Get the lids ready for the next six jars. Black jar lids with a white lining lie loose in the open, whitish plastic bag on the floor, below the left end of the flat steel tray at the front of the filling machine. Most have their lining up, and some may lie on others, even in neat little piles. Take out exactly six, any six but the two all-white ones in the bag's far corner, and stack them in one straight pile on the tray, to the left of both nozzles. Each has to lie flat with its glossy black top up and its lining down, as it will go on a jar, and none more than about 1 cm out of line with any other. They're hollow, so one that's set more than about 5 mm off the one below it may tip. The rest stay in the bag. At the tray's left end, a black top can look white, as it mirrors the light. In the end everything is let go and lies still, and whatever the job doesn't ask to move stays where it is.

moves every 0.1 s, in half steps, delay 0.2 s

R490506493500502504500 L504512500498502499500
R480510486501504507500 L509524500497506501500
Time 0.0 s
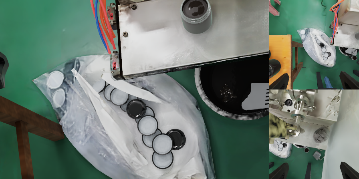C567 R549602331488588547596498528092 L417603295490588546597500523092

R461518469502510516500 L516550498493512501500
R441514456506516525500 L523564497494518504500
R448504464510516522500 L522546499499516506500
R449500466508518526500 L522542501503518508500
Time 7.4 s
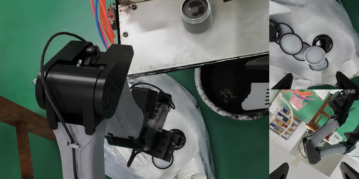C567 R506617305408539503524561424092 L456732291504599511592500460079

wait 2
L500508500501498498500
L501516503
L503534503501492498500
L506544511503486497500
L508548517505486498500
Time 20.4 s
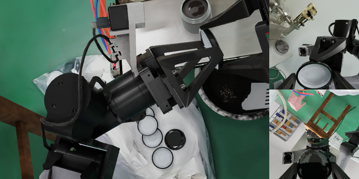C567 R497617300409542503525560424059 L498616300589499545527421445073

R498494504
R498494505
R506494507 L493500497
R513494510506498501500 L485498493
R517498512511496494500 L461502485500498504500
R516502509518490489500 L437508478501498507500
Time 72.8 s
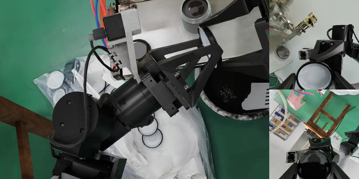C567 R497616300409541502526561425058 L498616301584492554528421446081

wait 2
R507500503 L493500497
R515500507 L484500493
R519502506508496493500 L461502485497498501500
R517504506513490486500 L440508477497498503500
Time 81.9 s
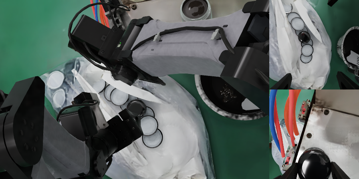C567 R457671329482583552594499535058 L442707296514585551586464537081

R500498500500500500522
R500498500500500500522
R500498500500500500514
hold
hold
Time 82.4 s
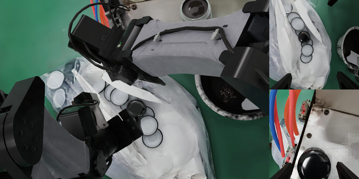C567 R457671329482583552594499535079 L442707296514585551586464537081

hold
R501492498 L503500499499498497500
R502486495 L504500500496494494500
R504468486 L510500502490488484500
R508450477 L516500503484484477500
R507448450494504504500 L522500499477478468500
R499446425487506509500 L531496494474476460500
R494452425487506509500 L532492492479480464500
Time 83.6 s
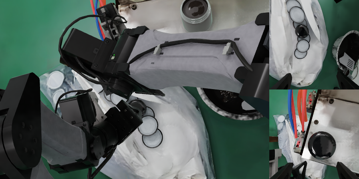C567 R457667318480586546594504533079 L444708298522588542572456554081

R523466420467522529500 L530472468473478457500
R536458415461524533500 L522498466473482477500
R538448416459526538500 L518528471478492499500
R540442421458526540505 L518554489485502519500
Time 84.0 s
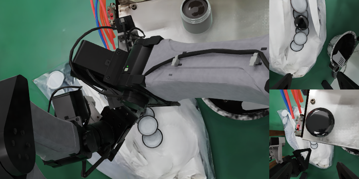C567 R461667308475590536596517522079 L445707296531588536559453565081

R542440427458528540505 L515576505490506537500
R545436439458528540500 L510574526500508548500
R546432446457528542500 L499566546509506552500
R554430459456528539500 L491556549514502557500
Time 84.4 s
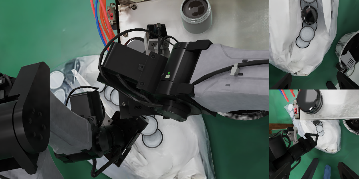C567 R469659295461590521592539505084 L449717293521594526567466566081

R556428459456528539500 L488552547516500558500
R559428463454526538505 L486540535514500552500
R564432461453524536505 L484528526513498548500
R566434466451522535500 L481520518512496541500
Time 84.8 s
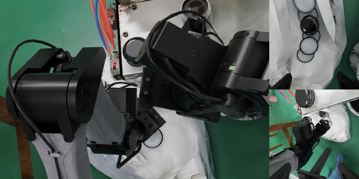C567 R478648292446583514581556483086 L450727299498595530579482559081

R566434466451520535500 L483518512510496535500
R566436471451518535500 L486518507508496530500
R563436472451516535500 L487516505506494525500
R560438479450514537500 L488514503504494520500
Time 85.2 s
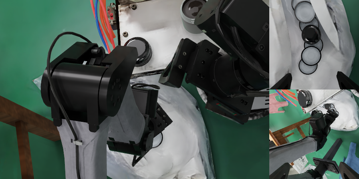C567 R487638293433574510567565464089 L449731302484593534581492558081

R557438482452512538500 L489514500504494515500
R549438489453510540500 L492514499502496510500
R537436490458506540500 L494512495501496507500
R524440487468500536500 L496508494501498507500
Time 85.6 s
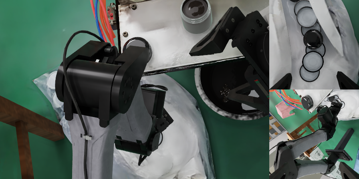C567 R499629297422562508546565439089 L447734304476590536581498558081

R511440490478496534500 L498506495502498505500
R506444496482494529500 L498506495
R506448501487496525500 L499506493
R504452502490496522500 L498504495
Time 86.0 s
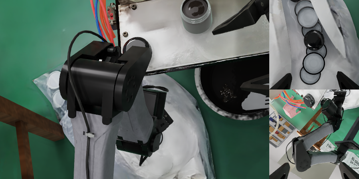C567 R503625300415552505533561428089 L447735304476590537581498558081

R502456496493494521500 L499504493
R500460496494494519500 L499504493
R499462497494496517500 L497504492
R499462497495496515500 L497504492
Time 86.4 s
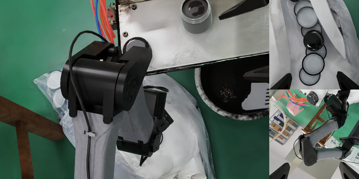C567 R505622303412546505528560425089 L447735304476590537581498558081

R500462500496496514500 L499504493
R501464498498496514500 L500502496
R499466493499496513500
R497470488498494510500
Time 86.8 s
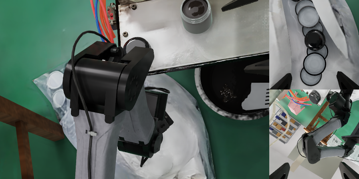C567 R506621305410544505525560424089 L447736303474589537581499558081

R496470485498494510500
R495470487498494510500
R495472487498496510500
R496476489499496508500
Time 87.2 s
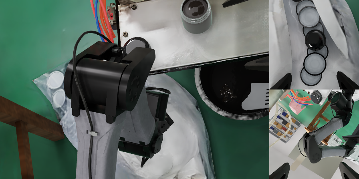C567 R506620305410543504525560424089 L447736303474589537581499559081

R498484490
R501490494
R500496496
R501498498
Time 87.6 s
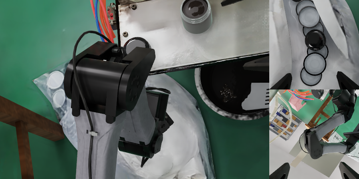C567 R505618304408540502524560424089 L447736303474589537581499559081

hold
hold
L501506498499496502500
L502512501499494502500
L502526501501488503500
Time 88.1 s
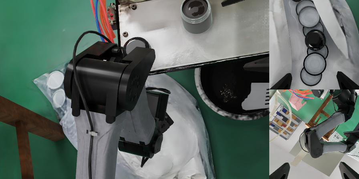C567 R505617303408539502524561424089 L447736304474589537580499559081

L499536497498484504500
L494540493498484505500
L493534492498486505500
L491528491498490505500
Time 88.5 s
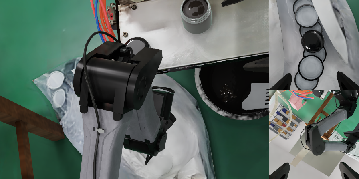C567 R505617303408539502524561424089 L448740306472588538578498563081

L490520489496492505500
L489518491497494503500
L490516493
L490518493
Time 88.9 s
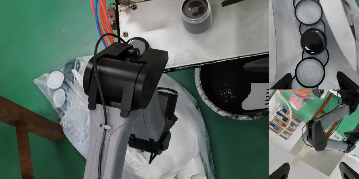C567 R505617303408539502524561424089 L448745306469588537575498566081

L490516493
L490514493
L490512493
L492508494
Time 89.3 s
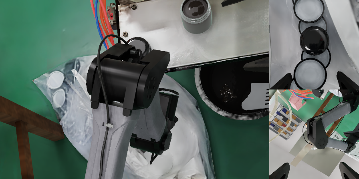C567 R505617303408539502524561424089 L448747306469588537575499567081

L491504496
L491502496
L491502496
L491502496
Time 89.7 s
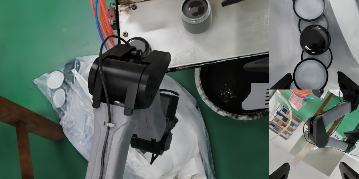C567 R505617303408539502524561424089 L448748305469588536575499567081

L491502496
L493502497
L493500497
L493500497
L495500498
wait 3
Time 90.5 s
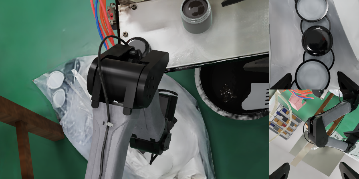C567 R505617303408539502524561424089 L447748305468588536574499567081

hold
L501500498499502502494
L501500498499502502494
L501500498499502502488
L501500498500502500488
L503500499500500500488
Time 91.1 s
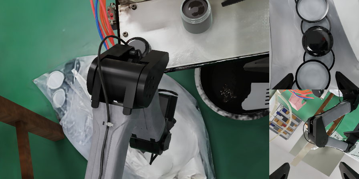C567 R505617303408539502524561424089 L446748305468588536574500567074

L503500499500500500488
L501500498498500499488
L503500499500500500488
L503500499500500500494
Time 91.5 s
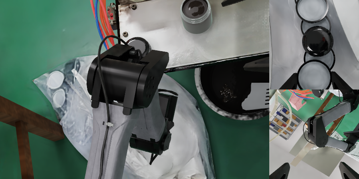C567 R505617303408539502524561424089 L446748305468588536574500567060

L503500499500500500494
L500494500500500500494
L500486500500500500504
L501466498
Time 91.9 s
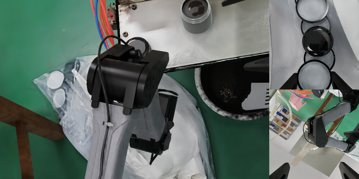C567 R505617303408539502524561424089 L446748305468588536574500567059

L504444502
L526420492501506492500
L553404495507512484500
L586396490514520473500
L606396484518524464500
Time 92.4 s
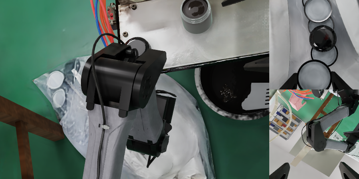C567 R505617303408539502524561424089 L447740302468588535575502566059

L610388490526524457500
L611378506533522451500
L607364524538520449500
L605356534540520446500
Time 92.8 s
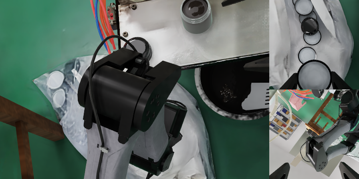C567 R505617303408539502524561424089 L457727295481589541583493556059

L596350539542522446500
L587350535539522447500
L579350534538524449500
L576346532537528451500
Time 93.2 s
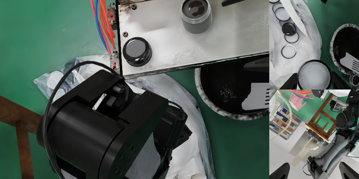C567 R505617303408539502524561424089 L467707297502583556583468545059

L565348527538530454500
L554352520534532458500
L543358517533530460500
L540356514533532462500
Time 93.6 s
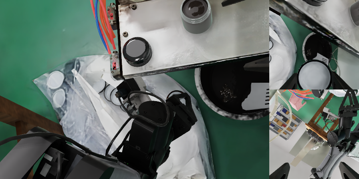C567 R505617303408539502524561424089 L476684303524566571577442528059

L540358509534532463500
L539358507536534464500
L540354505540534465500
L540346505543534463500
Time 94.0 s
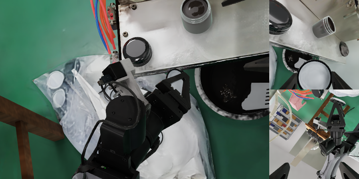C567 R505617303408539502524561424089 L479664306540548578567426511059

L543334502550534463500
L543324502553532460500
L539346502548526467500
L537338495553524465500
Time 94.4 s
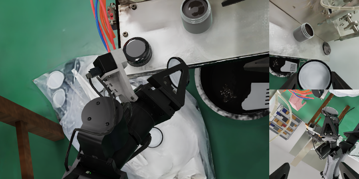C567 R505617303408539502524561424089 L482649307554531578555417494059

L539330487559524463500
L533348486553522469500
L540346470558524469500
L548346458562524469500
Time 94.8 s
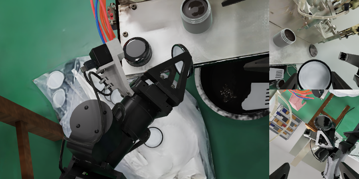C567 R505617303408539502524561424089 L485637307560514578545413480059

L543364458554522472500
L536388459550516477500
L526414466541510481500
L526430468538508484500
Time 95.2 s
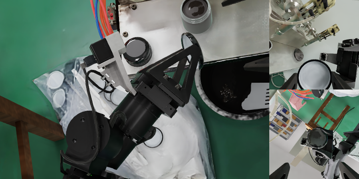C567 R505617303408539502524561424089 L490626305566497575536414464059

L520436470534506487500
L514436473534504487500
L513438477531504490500
L515446482528504491500
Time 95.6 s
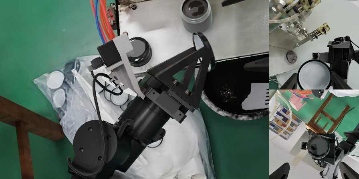C567 R505617303408539502524561424089 L495622303568488572532416456059

L516448485526504492500
L513450486524504491500
L507444485526504492500
L503438484526504490500
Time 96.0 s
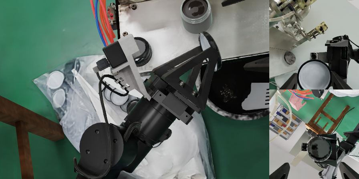C567 R505617303408539502524561424089 L496623303568487572532416455059

L503440484526504492500
L503442484524504491500
L505444485524504491500
L505446485521504492500
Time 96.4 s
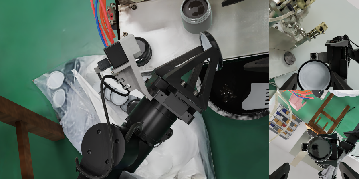C567 R505617303408539502524561424089 L497623303568486572532417454060

L503454488519504493500
L500464491513502495500
L501472494509502495500
L502482496505502498500
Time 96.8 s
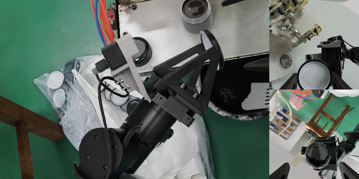C567 R505617303408539502524561424089 L497619302568480571530420448060

L503492499
hold
L502506501
L502506501
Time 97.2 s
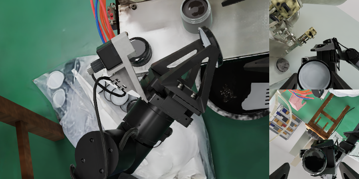C567 R505617303408539502524561424089 L497615301567476570528421445060

L502506501
L502506501
L502506501
L502506501
L502504501
L501504503
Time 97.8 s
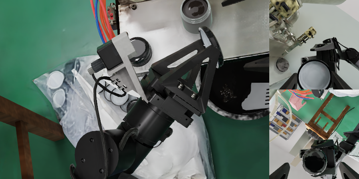C567 R505617303408539502524561424089 L497615301568476569528421445060

L499504502
L499506502
L500506500
L502506501
L500506500
L499504502
